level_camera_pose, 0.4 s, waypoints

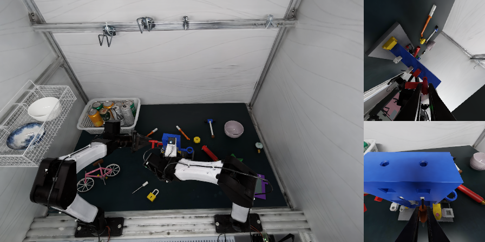R -47 748 433, 11 51 86, 99 1 -13, 12. L -168 715 479, 90 34 26, 10 -76 64, 12. Camera 879, 0 76 65, 100 1 0
R488687358511551586599501487012 L458679370590534526510424564012

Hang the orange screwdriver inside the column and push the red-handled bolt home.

R488687358511551586599501487008 L460679369591534526510423563007
